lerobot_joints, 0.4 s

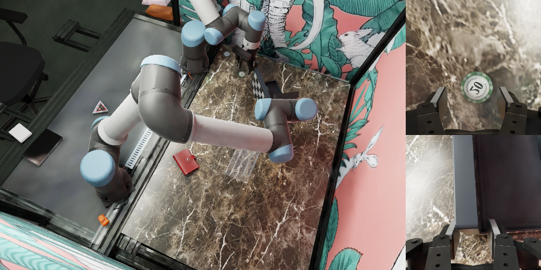R joints -211 -53 76 -108 -63 -99, 490 176 114, -30 35 -89, 80 59 -4, 28. L joints -136 -110 154 -134 -95 91, 260 418 50, -2 -9 -100, -96 28 0, 49. Camera 488 -523 1135, -20 42 -89, 90 44 0
{"right_j1.pos": -210.7, "right_j2.pos": -52.7, "right_j3.pos": 76.4, "right_j4.pos": -107.6, "right_j5.pos": -62.8, "right_j6.pos": -98.8, "right_grip.pos": 33, "left_j1.pos": -136.3, "left_j2.pos": -110.0, "left_j3.pos": 153.6, "left_j4.pos": -133.8, "left_j5.pos": -95.0, "left_j6.pos": 91.2, "left_grip.pos": 58}

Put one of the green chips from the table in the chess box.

{"right_j1.pos": -210.7, "right_j2.pos": -52.7, "right_j3.pos": 76.4, "right_j4.pos": -107.6, "right_j5.pos": -62.8, "right_j6.pos": -98.8, "right_grip.pos": 33, "left_j1.pos": -137.5, "left_j2.pos": -109.6, "left_j3.pos": 154.3, "left_j4.pos": -134.6, "left_j5.pos": -92.6, "left_j6.pos": 89.9, "left_grip.pos": 58}
